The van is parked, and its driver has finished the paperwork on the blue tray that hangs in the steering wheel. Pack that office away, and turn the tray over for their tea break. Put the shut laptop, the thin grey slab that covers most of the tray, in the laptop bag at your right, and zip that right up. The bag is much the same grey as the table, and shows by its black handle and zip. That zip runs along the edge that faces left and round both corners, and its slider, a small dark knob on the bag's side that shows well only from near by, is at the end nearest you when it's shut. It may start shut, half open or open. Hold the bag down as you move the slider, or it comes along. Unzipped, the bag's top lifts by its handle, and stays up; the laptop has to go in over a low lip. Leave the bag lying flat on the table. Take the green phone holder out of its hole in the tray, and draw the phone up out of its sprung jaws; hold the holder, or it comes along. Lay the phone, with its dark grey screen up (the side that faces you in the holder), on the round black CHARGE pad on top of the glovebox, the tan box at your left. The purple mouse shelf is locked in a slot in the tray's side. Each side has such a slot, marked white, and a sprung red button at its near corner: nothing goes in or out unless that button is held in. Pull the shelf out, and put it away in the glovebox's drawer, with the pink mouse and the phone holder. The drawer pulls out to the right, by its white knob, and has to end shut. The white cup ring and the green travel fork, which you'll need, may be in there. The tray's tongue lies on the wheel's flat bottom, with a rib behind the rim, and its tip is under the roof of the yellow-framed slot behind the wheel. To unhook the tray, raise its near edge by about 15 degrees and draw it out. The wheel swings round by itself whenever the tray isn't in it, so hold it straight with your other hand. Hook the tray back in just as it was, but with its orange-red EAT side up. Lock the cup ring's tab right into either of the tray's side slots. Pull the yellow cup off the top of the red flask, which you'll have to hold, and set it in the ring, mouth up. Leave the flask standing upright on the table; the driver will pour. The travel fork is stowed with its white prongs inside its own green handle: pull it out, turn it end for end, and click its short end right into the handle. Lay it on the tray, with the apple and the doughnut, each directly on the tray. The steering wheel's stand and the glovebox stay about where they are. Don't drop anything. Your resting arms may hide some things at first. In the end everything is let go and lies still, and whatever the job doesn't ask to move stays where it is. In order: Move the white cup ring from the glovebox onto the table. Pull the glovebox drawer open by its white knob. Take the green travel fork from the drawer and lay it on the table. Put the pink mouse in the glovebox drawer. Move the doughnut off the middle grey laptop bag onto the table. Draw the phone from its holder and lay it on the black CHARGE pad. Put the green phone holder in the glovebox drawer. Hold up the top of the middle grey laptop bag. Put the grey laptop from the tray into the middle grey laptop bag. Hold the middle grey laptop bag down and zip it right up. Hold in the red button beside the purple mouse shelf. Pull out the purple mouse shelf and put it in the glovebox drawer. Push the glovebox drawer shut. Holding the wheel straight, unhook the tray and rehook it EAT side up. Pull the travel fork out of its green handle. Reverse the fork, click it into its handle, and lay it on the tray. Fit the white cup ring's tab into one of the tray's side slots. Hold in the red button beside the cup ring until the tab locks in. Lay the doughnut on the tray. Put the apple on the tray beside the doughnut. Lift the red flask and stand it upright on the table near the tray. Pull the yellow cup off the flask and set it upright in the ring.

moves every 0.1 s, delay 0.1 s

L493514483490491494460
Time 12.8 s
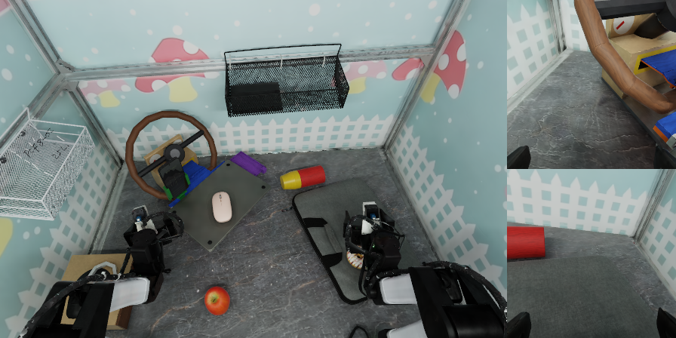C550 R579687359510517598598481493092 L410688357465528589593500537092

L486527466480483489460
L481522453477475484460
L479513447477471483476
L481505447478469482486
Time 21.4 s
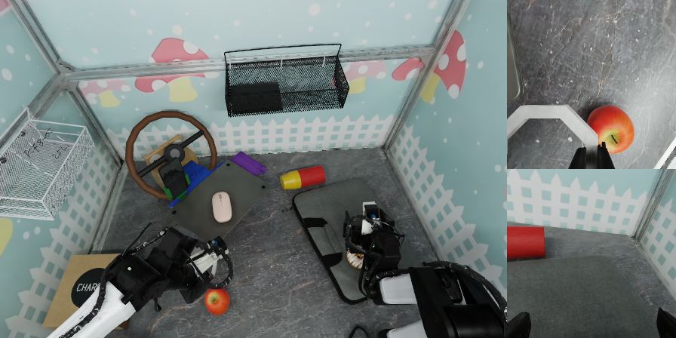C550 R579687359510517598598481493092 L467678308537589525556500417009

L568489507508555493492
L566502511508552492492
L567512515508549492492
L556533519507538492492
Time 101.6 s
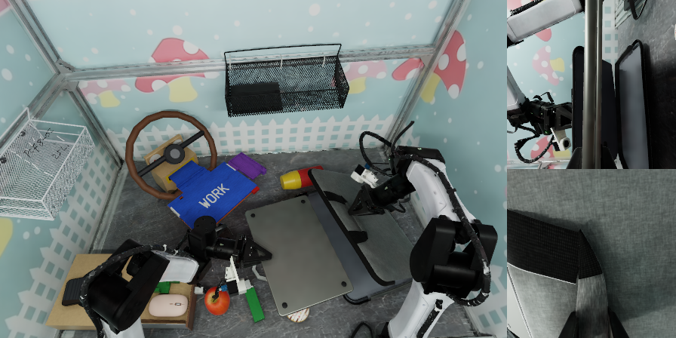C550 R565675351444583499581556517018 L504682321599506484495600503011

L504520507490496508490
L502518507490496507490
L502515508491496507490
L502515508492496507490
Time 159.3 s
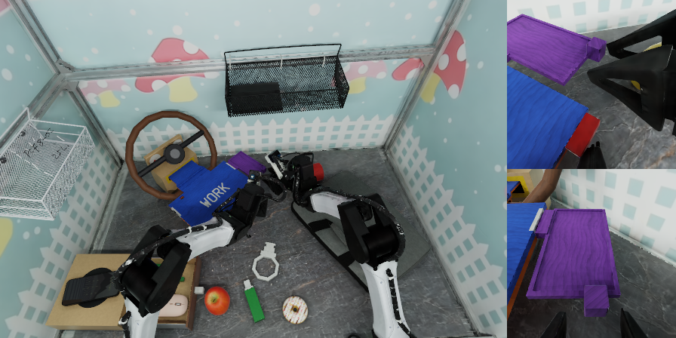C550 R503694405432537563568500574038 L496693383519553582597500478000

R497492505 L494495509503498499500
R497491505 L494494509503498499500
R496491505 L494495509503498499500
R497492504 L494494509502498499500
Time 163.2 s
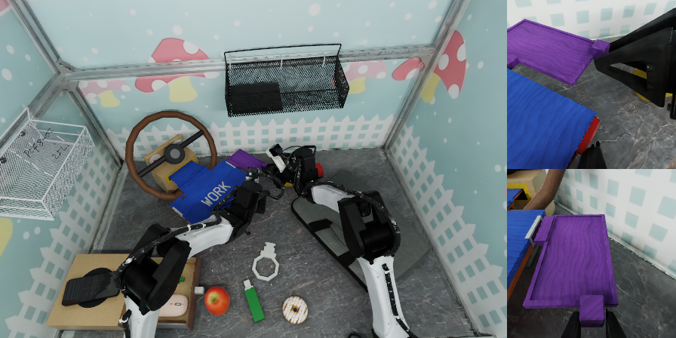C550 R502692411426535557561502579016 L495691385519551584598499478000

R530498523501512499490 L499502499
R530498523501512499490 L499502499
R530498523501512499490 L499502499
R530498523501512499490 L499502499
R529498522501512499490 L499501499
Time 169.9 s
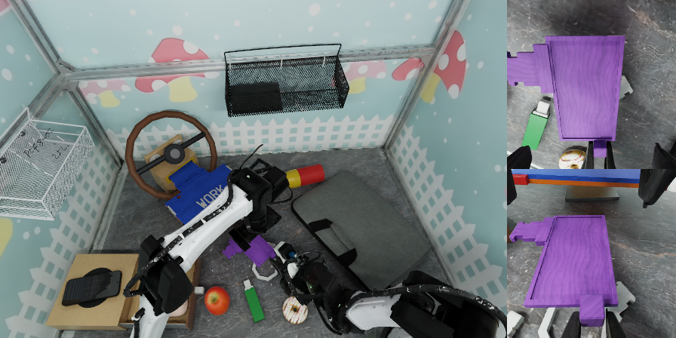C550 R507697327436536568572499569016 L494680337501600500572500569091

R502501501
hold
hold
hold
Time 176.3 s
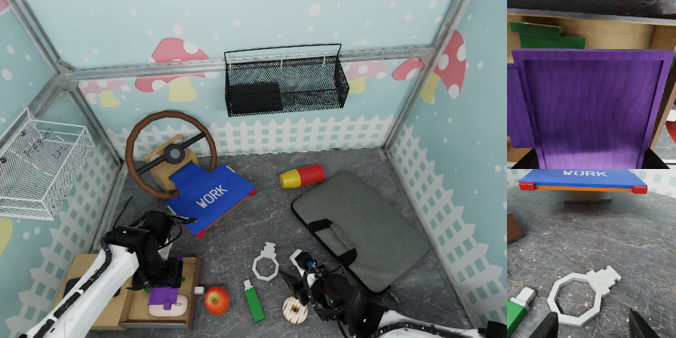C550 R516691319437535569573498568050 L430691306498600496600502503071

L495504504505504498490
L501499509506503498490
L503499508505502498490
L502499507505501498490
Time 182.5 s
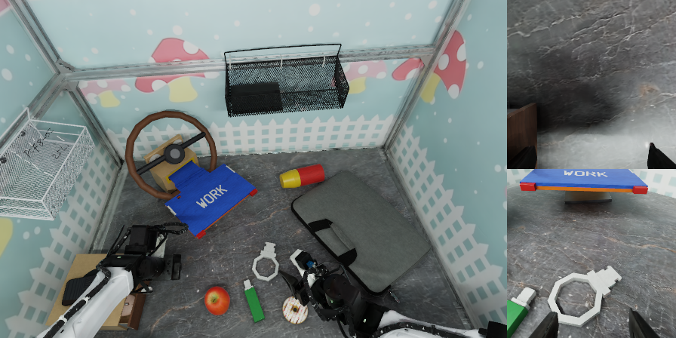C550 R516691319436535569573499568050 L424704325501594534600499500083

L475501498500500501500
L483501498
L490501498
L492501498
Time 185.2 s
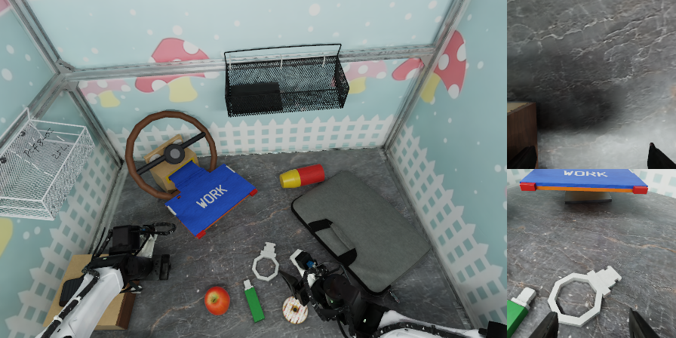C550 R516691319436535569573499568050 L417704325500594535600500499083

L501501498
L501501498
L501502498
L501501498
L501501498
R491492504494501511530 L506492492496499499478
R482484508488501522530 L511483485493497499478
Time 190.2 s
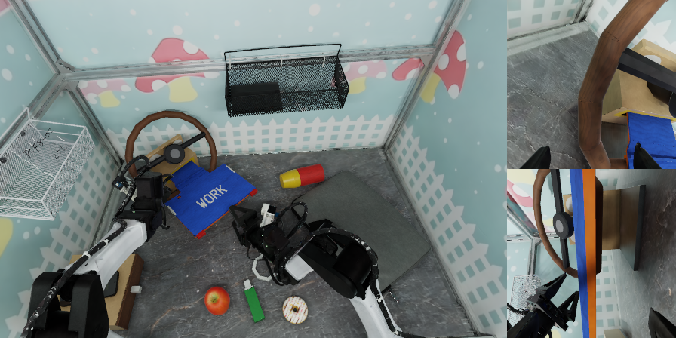C550 R474690361428502570498600495080 L410675374460556572559456567062

R483506514499500497500 L491516522
R484508513498500497500 L491513524
R484507513499500497500 L492510525502501499500
R484504513500500498500 L491510524
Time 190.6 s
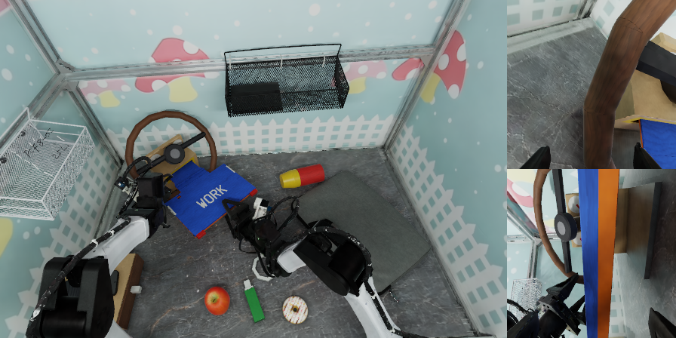C550 R468688366428501570497600496080 L407681378459558571559458569062

R489505509 L494507519
R495506504 L496505513
R499508501499501497500 L499501511
R500508500499501497500 L499500510
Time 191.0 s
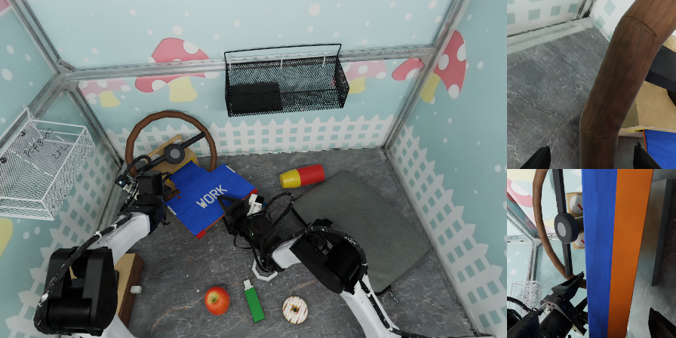C550 R465688369428500570497600496080 L406683381459558571559458569062

R500507501 L499501510
R500506501 L499501510
R500505501 L499501508
R500503501 L499501505
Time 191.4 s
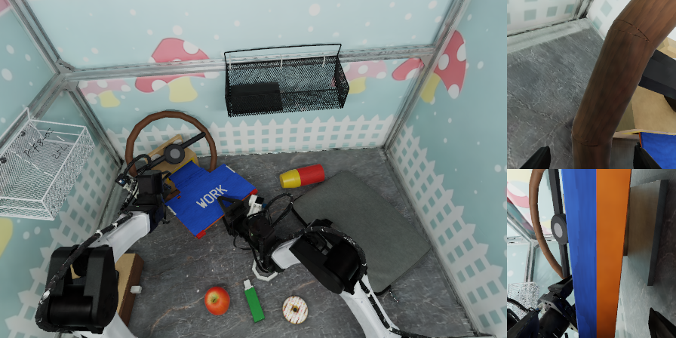C550 R465689369429502570498600495080 L406683383460557572559456568062

L500501502
hold
hold
hold
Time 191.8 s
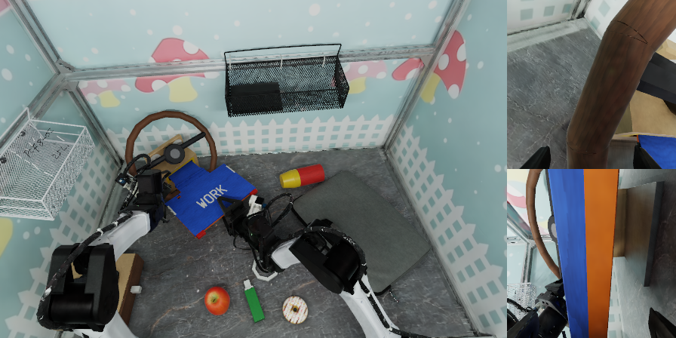C550 R464690369429503570499600495080 L406683383461557572559456567062

hold
R500500500500500500460 L500500500499499500460
R501500500500500500460 L500500500499499500460
R501500500500500500460 L500500499499499500460
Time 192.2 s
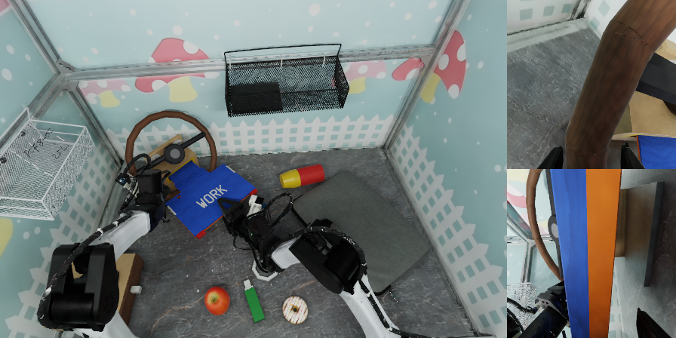C550 R464690369429503570499600495051 L405683383460557572559456568034

R500500500500500500460 L502498501501500500476
R500500500500500500469 L501498501501500499477
R501502499499500499489 L501498500501500499477
R501504499499499499489 L501498500
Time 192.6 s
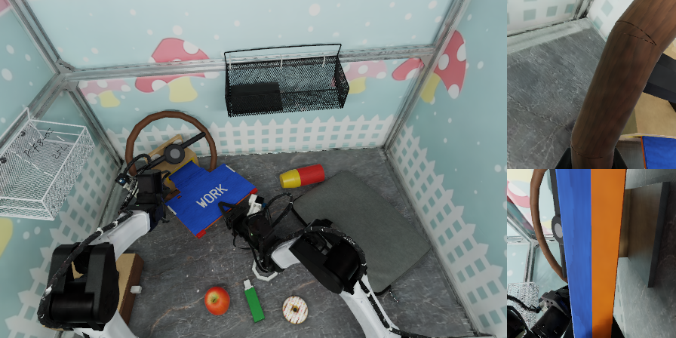C550 R464689369429501570498600497013 L405684383460557571559457568024

R501504499499499499489 L501498501
R501504499
R500504499 L500498500
R500504499 L501498501
R500504499 L501498501502499499490
R500505498 L501498501503498498490
R499506498498499498490 L502499501504496498490
R500507498497497495490 L502500500505495497490
R501508499497496493490 L503502500506493496490
R504506501495494489490 L505504499507492495490
R506505503493493485490 L507505499507492495490
R506501502491494484490 L506504499506494496490
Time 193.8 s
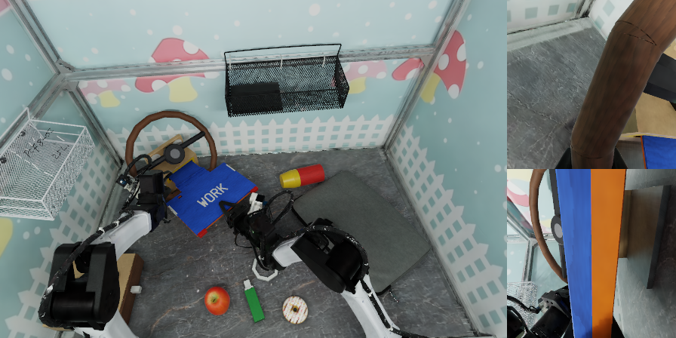C550 R465688370428503569501600497013 L406685383459557571557456569024

R505501502489495484490 L504503500505496497490
R502496501489497486490 L502501500504497498490
R500492500489498487490 L502501500504497498490
R504488496492499490490 L501501500504497499490
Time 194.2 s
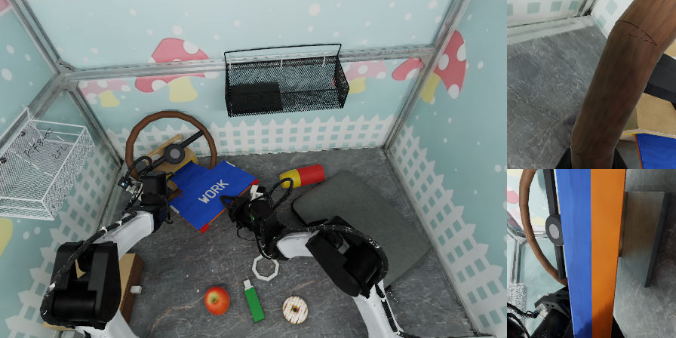C550 R466683372426515566511599491013 L407685383458557571555454570024

R508485492494499493490 L501500500504498499490
R515487487496499495490 L501500500503498499490
R519489484497499497490 L501500500503498499490
R524488480498499498490 L501500500503498498490
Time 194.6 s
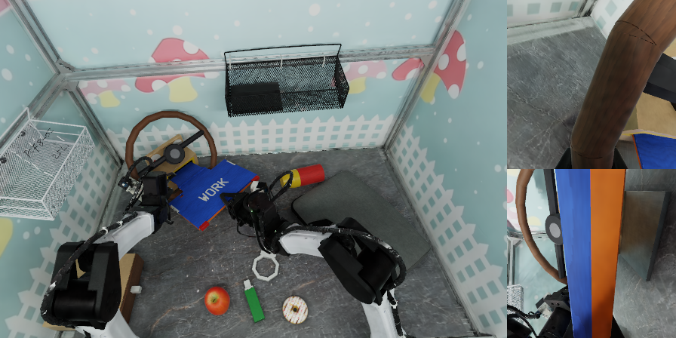C550 R468679370427521565516598487013 L407685383458556571555453570024

R525485480498500498490 L501500500502498498490
R524477482 L501500500502498498490
R523472484500500500490 L501500500502498498490
R517477490 L501500500501499498490
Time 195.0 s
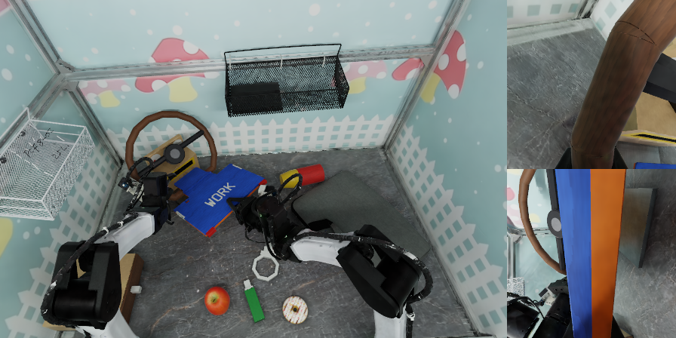C550 R474676363427524564519597485013 L407685383457555571555453569024

R511481496 L501500500501499498490
R506485500
R505485501502501502490
R505485501502501502490
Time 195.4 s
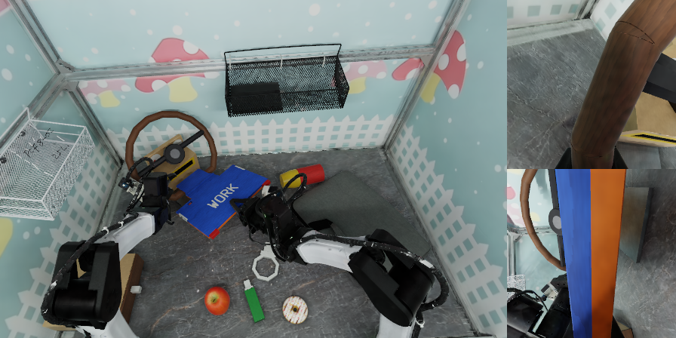C550 R476674361427525564520597484013 L407685383457555571555453569024

R505485501502501502490
R505486501502501502490
R504487501502501503490
R501489501503501503490
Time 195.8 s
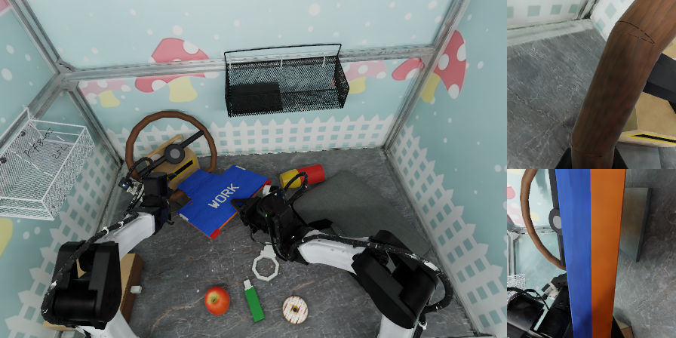C550 R477673361427526563520596483013 L407685383457555571554453569024

R500490502503501503490
R499490502503500503490
R499490502503500503490
R499490502502501503490
R499490502502501503490
R499490502502500503490
R499491502502500503490
R499491502502500503490
R499491502502500503490
R499491501502500503490
R498491501502500502490
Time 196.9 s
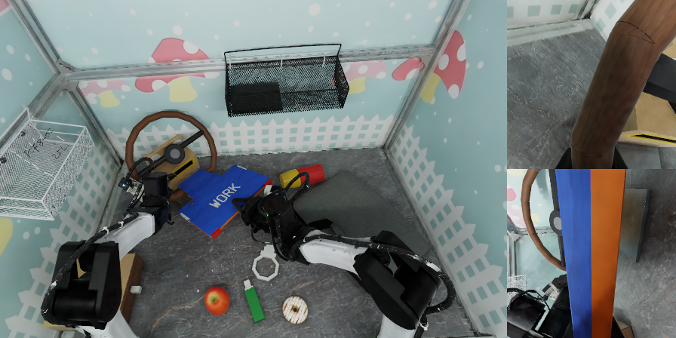C550 R478673361427526563520597483013 L407685383457555571554453569024

R498491500503500502490
R498492500502500502490
R498492500502500502490
R498494500
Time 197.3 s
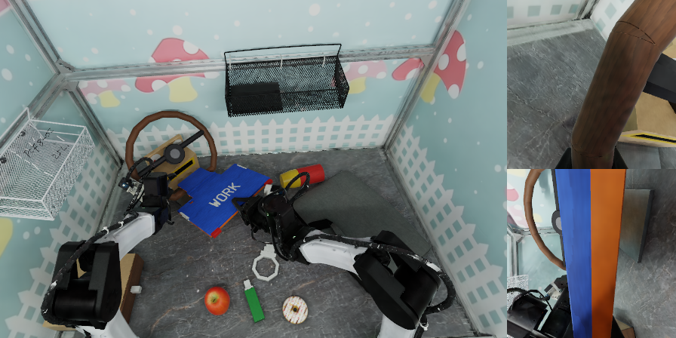C550 R478672361427525564519597484013 L407685383457555571554453569024

R499496500
R499497500
R499497499
R499498499
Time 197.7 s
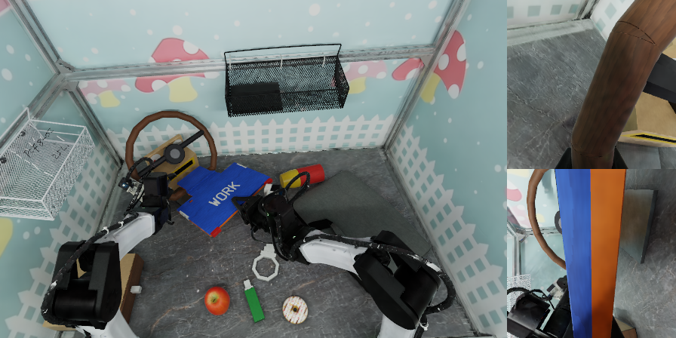C550 R478672361427524564518597485013 L407685383457555571554453569024

R499498500
hold
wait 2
R503495497511497493490
R507490493522495486490
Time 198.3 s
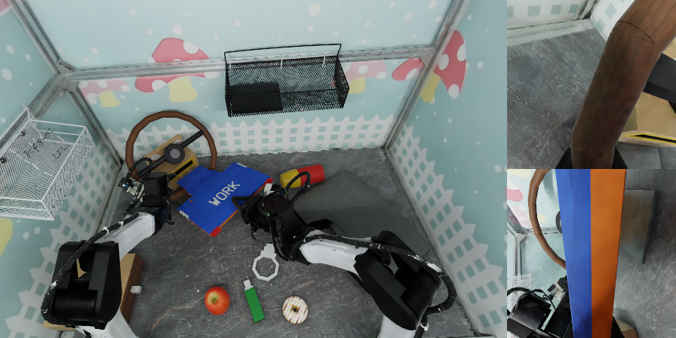C550 R478671361427524564518597485013 L407685383457555571554453569024

R512487488536492476490
R517487483546490468490
R515491485552489460490
R512495488555488455490
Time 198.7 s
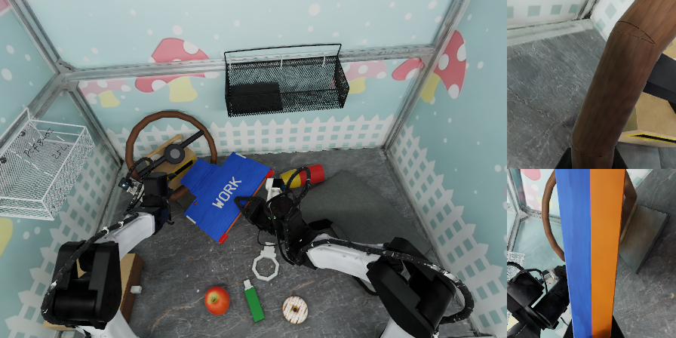C550 R482665357426518565542588523013 L407685383457555571554453569024

R507498493557488453490
R506502494556489451490
R504509495556489450490
R504513496555489450490
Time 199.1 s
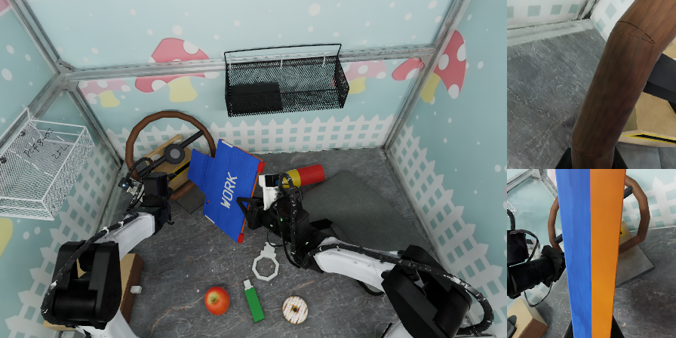C550 R484661356426515566564546561013 L407685383457555571554453569024

R504516498555490449490
R503517498555489450490
R503517500555489450490
R502517501555489451490
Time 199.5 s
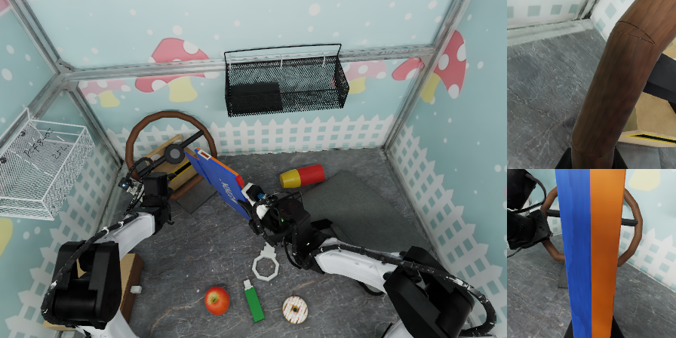C550 R485661356427515566560469573013 L407685383457555571554453569024

R500519503555489453490
R498522503554489454490
R495529506550487458490
R493538509545485460490
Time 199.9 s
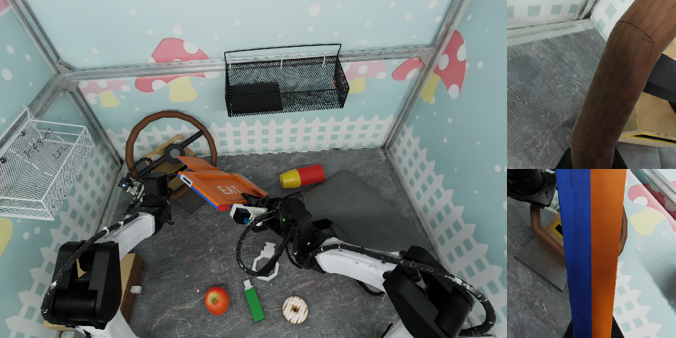C550 R485660357427512567533420550013 L407685383457555571554453569024

R494549517538483464490
R494552522532481468490
R496546527523484476490
R497536528516488484490
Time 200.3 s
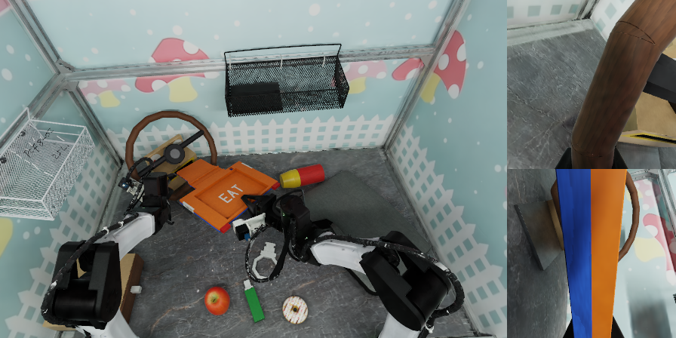C550 R486671364423517562496402521013 L407685383457555571554453569024

R496522516510491491490
R494514506505493495490
R493511498502493497490
R493511497500494498490
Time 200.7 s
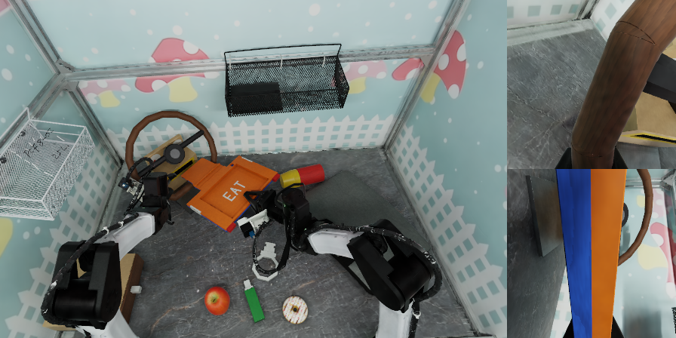C550 R487675370422518560485402510013 L407685383457555571554453569024

R494513498499495498490
R495514499498496498490
R496514499497497499490
R498512499497498499490
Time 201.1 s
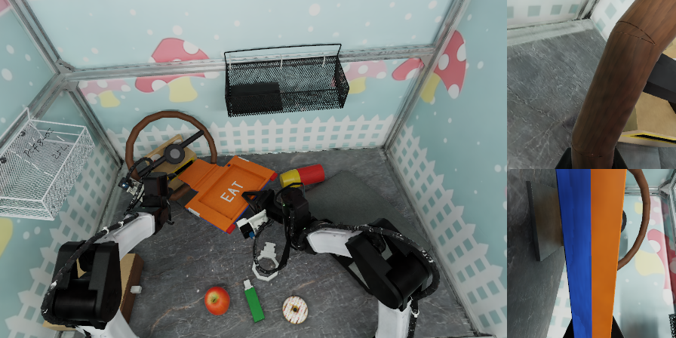C550 R485676370420517557484402508013 L407685383457555571554453569024

R500507499
hold
hold
hold
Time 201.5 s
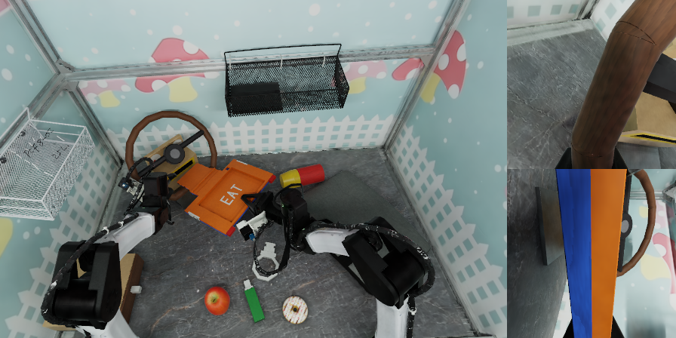C550 R485679369419519555484402510013 L407685383457555571554453569024

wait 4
R494504504500500500490
R488508507501500501490
R483514510
R481519508501499500490
R487513504
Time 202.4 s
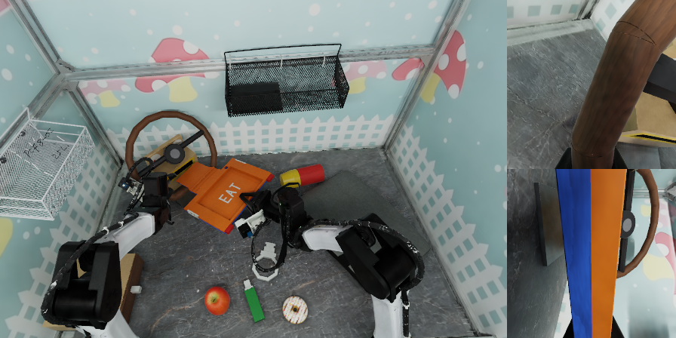C550 R483682373419519555484402510013 L407685383457555571554453569024

R490504500
R494500498
R495500498
R496501499
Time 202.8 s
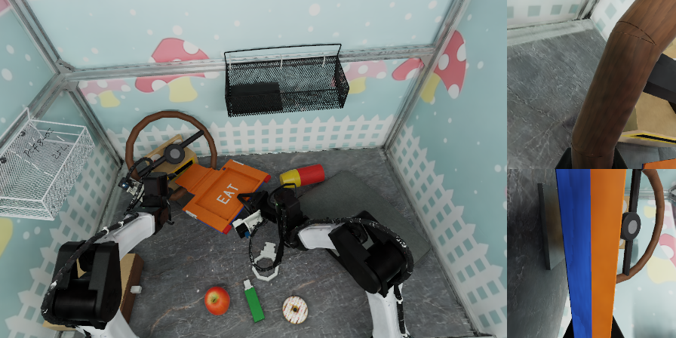C550 R481684374419518555484402509013 L407685383457555571554453569024

R496501499
R496501499
R498500499
R499500500
hold
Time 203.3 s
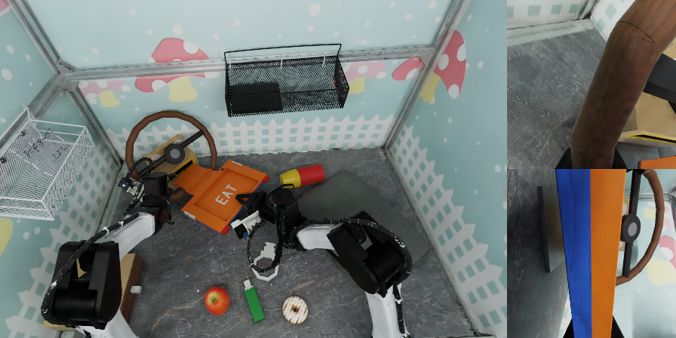C550 R480684373418518555484402509013 L407685383457555571554453569024

hold
hold
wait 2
R496501503
R491503506501499500490
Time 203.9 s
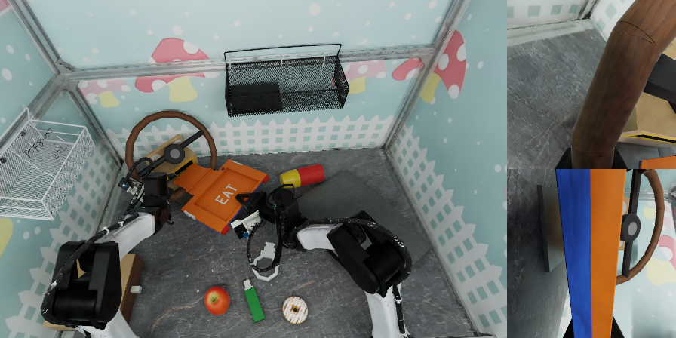C550 R480684373419518555484402509013 L407685383457555571554453569024

R489504507
R489505505
R493503501500498500490
R496503499
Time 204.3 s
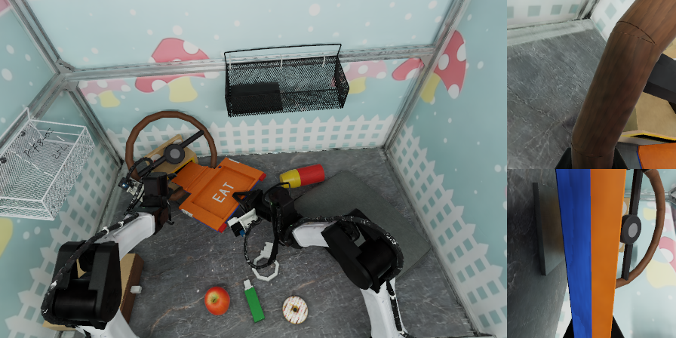C550 R477684376418517555484401507013 L407685383457555571554453569024

R501503502
R504503505
R507502508
R510502510
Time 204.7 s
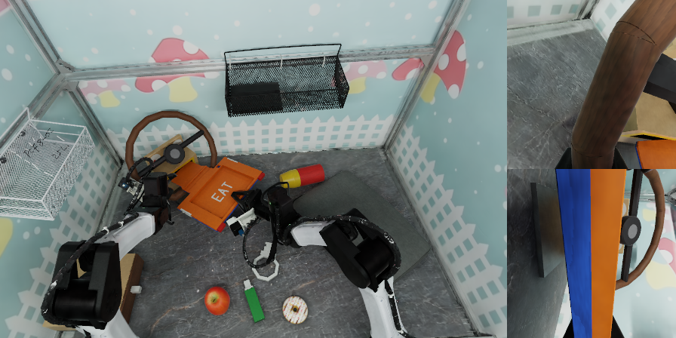C550 R476685376418516555484401506013 L407685383457555571554453569024

R510502509
R507503506
R504504502
R504504502
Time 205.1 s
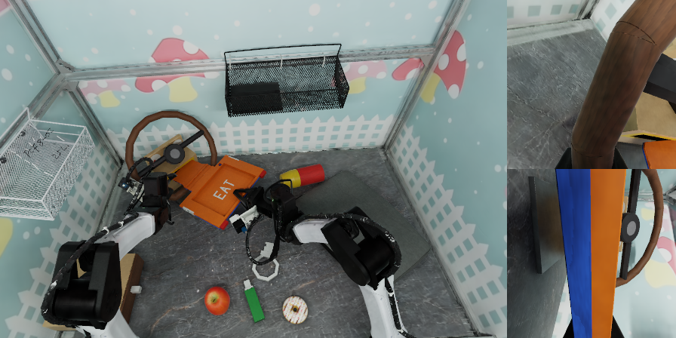C550 R478684378417516554485401506013 L407685383457555571554453569024

R504503502
R504503502
R503504502
R503504502
R502503501
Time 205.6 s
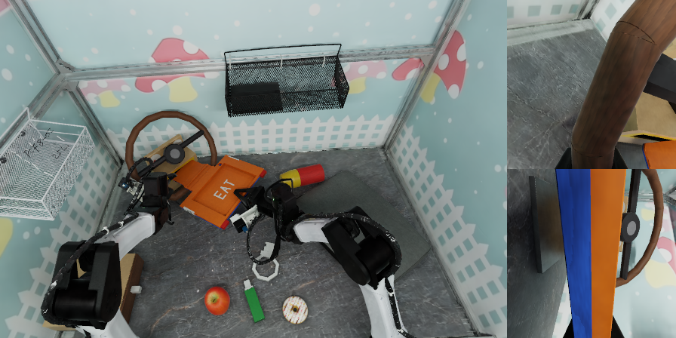C550 R478684379417516553485401506013 L407685383457555571554453569024

R502503501
R501502501
R501502501
R501502500
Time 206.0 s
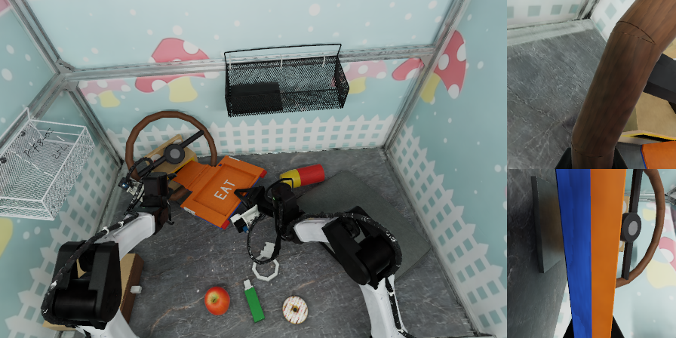C550 R478684379417517553484401506013 L407685383457555571554453569024

R501502500
hold
R501502500
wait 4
R499501500499504500490
R497501501498508499490
R495501500499510500490
R494500500498511500490
R495500500499511500490
R495501499499510500490
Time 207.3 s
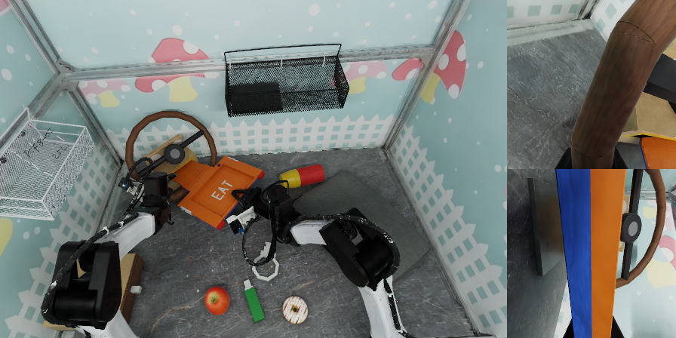C550 R475684377419517557485401507013 L407685383457555571554453569024

R495501498499510500490
R494502497499510500490
R494503497500510501490
R495503497500510501490
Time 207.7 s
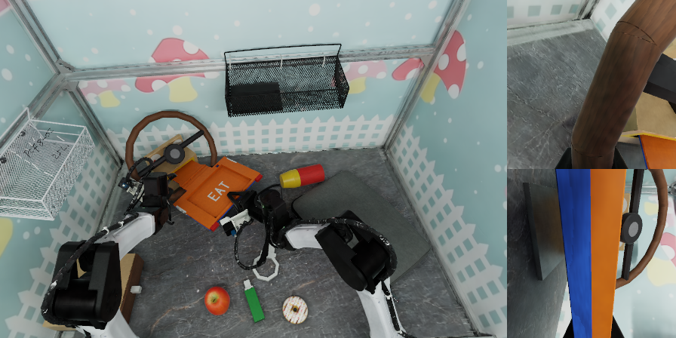C550 R472684376422517560485401508013 L407685383457555571554453569024

R494504496500508501490
R492505494500506501490
R495505496500505501490
R497504498500504501490
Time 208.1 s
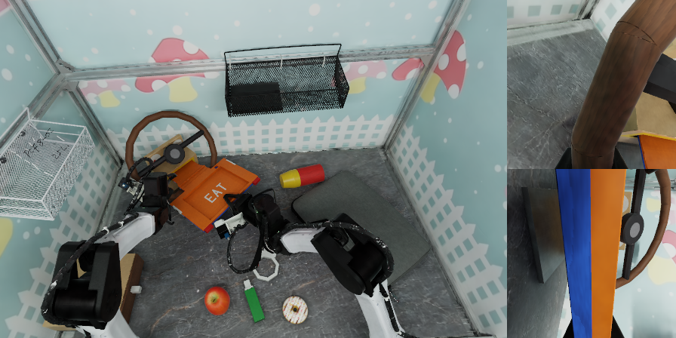C550 R470685374425517564485402509013 L407685383457555571554453569024

R499503500500503501490
R500503500
R500502500
R500503500
R500502500
